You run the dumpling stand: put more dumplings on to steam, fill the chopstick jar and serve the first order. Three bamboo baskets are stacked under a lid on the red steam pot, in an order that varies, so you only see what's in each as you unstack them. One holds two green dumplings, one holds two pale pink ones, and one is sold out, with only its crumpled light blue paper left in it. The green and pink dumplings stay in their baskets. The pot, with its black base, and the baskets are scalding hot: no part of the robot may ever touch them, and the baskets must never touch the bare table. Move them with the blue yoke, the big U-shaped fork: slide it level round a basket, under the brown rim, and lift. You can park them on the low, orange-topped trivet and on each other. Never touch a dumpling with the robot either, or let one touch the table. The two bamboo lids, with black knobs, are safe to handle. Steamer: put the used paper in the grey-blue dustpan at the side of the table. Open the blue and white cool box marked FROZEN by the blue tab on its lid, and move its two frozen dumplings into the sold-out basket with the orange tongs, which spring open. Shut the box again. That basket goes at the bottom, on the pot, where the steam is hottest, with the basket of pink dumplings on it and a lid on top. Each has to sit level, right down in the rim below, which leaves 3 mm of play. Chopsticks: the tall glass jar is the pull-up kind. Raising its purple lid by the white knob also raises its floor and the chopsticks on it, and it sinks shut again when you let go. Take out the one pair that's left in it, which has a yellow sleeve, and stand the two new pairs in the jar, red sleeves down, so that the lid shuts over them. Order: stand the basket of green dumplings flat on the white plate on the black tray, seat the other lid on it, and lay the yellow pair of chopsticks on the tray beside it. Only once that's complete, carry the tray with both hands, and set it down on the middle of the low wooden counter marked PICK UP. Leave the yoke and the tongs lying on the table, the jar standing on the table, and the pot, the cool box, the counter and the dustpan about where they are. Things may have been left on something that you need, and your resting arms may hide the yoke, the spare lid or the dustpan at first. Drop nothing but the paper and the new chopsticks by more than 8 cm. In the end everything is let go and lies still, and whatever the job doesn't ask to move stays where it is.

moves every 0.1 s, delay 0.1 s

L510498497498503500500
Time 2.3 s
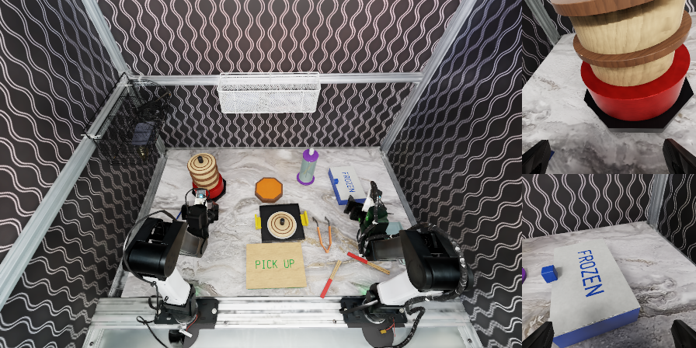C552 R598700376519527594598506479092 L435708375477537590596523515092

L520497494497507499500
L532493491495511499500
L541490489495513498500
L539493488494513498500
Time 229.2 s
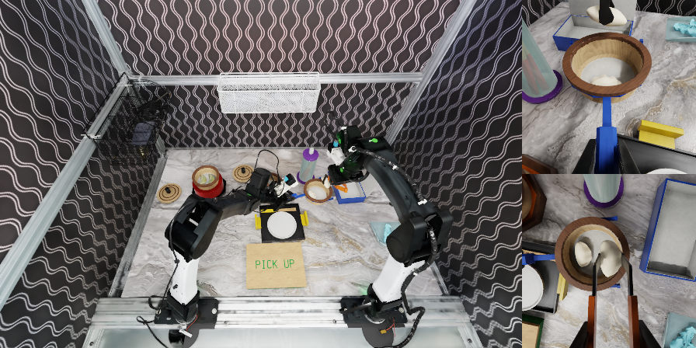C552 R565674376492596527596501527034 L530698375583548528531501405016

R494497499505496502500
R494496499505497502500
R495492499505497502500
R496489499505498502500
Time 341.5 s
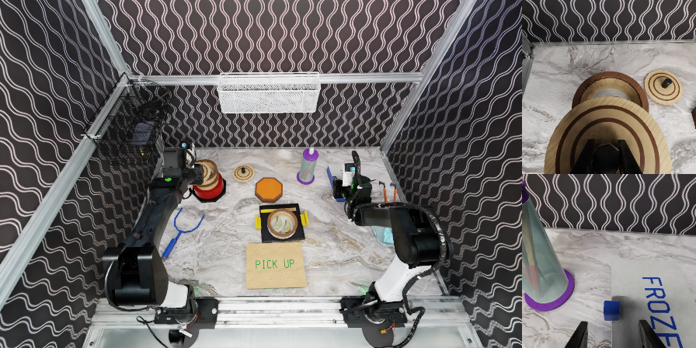C552 R578698400490538592599501511039 L437670388501563578600501498018

L503512515
L503511514
L502509512
L502507510
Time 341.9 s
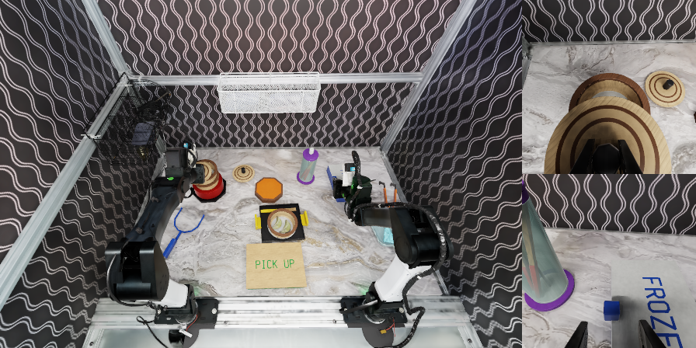C552 R578698400490538592599501511039 L437672390501563578600501498018

L502507508
L502507508
L502507508
L501506507
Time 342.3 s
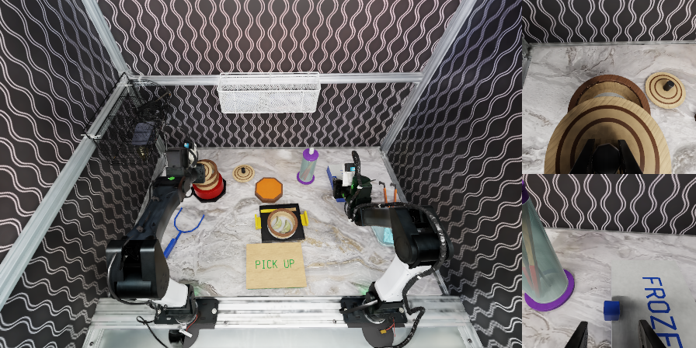C552 R578698400490538592599501511039 L438672391501563578600501499018

L500503504
L500499502
L500498501
hold
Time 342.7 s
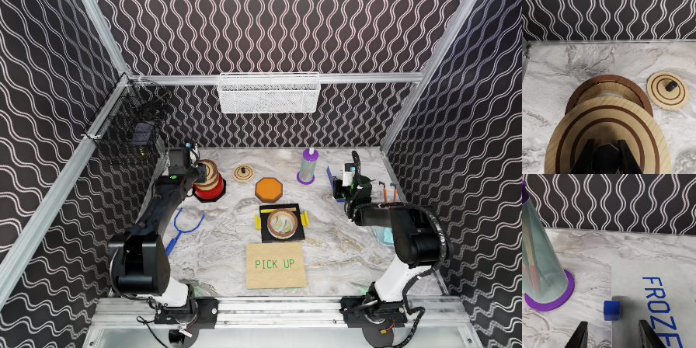C552 R578698400490538592599501511039 L438674392500563578600501500018

hold
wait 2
L500501512
L501501524501501500490
L501503531
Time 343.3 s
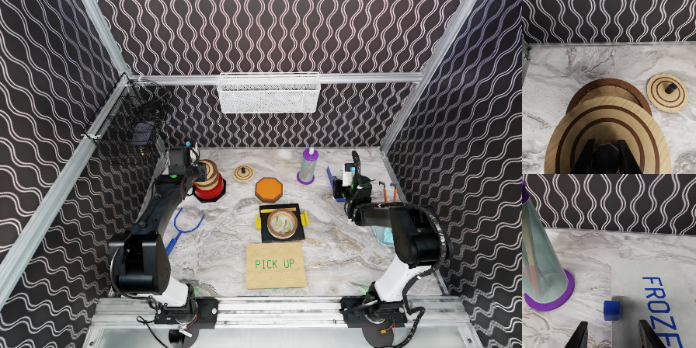C552 R578698400490538592599501511039 L438673394500562578600501500018

L501506531
L501509522
L501510515
L501512505
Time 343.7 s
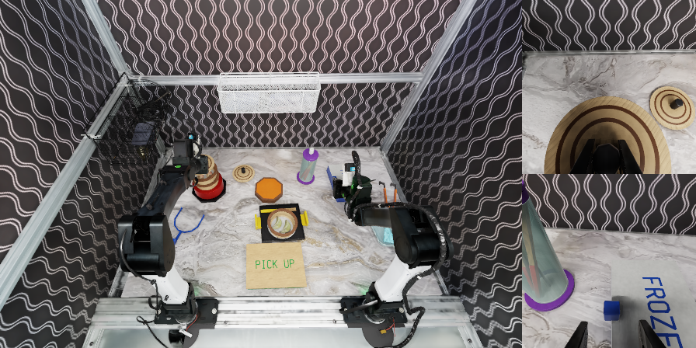C552 R578698400490538592599501511039 L438675404500562578600501500018

L501513501
L501512497
L501514493497501501490
L501515491496501501490
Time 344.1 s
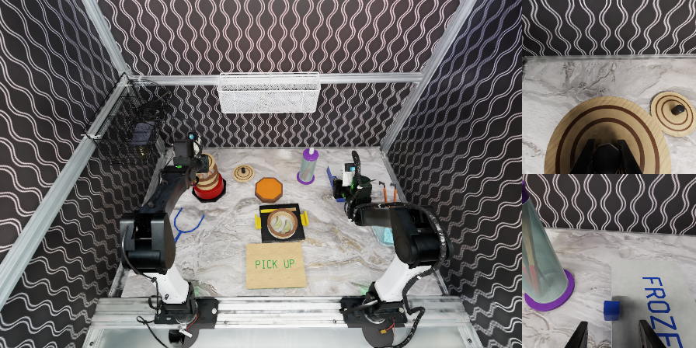C552 R578698400490538592599501511039 L438675406500560580600501500018

L501513492496501500490
L501513492496501500490
L500513492496500500490
L500518493496500500490
L500523493496501501490
L500520494497501501490
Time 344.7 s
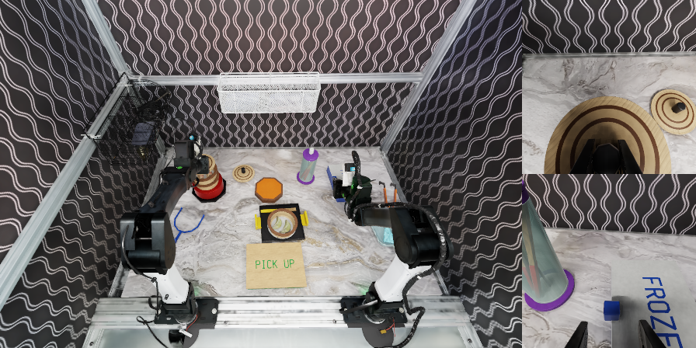C552 R578698400490538592599501511039 L438677405500561579600501500018

L501517497
L501515498
L501516498
L500517498
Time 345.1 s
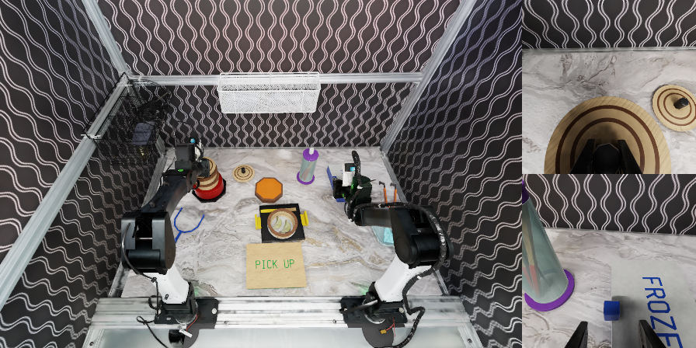C552 R578698400490538592599501511039 L438680404500562579600501499018

L500517498
L500512498
L500508497
L500507497
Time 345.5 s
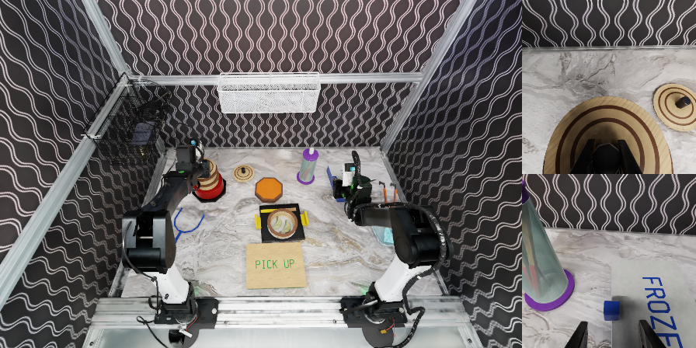C552 R578698400490538592599501511039 L438682404500561579600501499018

L500507497
L500507497
L500507497
L500507497
L500507497
L500506497
L500504498
L500503498
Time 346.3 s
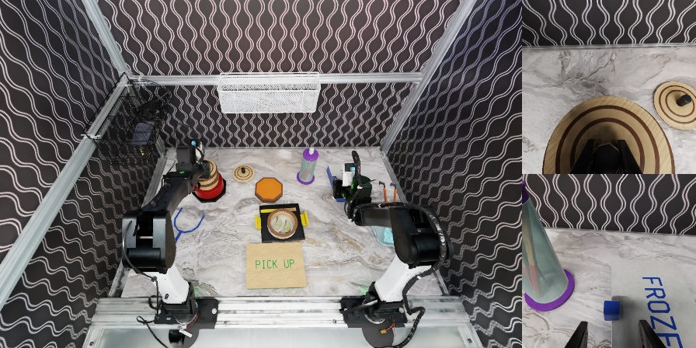C552 R578698400490538592599501511039 L438682404500562579600502499018

L500503498
L500503498
L500503498
L500503498
L500503498
L500503498
L500500498
L500496497
L500498498
L500501498
L500500498499500500525
L500500498499500500525
L500500498499500499518
hold
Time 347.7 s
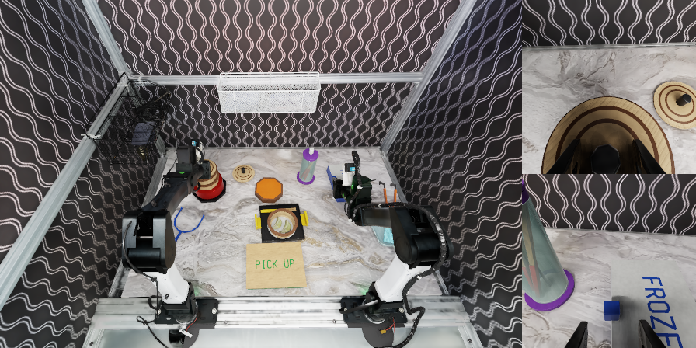C552 R578698400490538592599501511039 L438683404500562579600502498042

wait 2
L499488494
L499476490
L499467486
L500459486
L500453490504499500500
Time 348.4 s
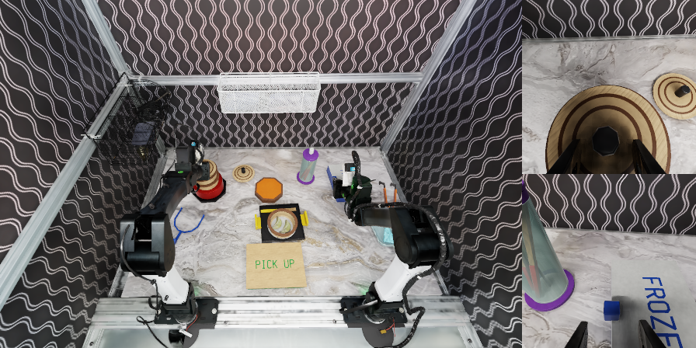C552 R578698400490538592599501511039 L438682400500566575600502499042

L501452493506500500500
L500464498505500500500
L499477502505499500500
L500485506504499499500
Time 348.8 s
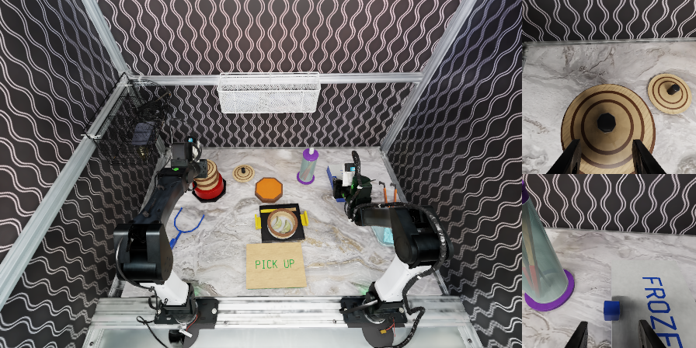C552 R578698400490538592599501511039 L438674397500566575600502499042

L500487507505500499500
L500486507505500499500
L500486507505500500500
L500486507505500500500
L500486507505499500500
L500486507505499499500
L500486507505500499500
L500487507505500499500
L500488506504500500500
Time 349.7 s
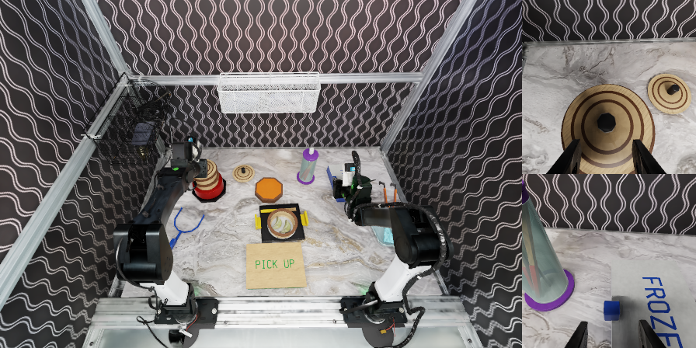C552 R578698400490538592599501511039 L438674397500565576600502499042

L501491504503500500500
L500495502
hold
hold
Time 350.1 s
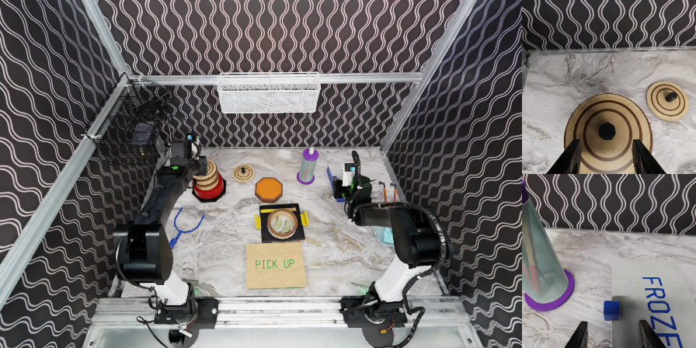C552 R578698400490538592599501511039 L438671399500563578600502499042

hold
L508495503
L515490506
L527492512498499500500
L536503514495498500500
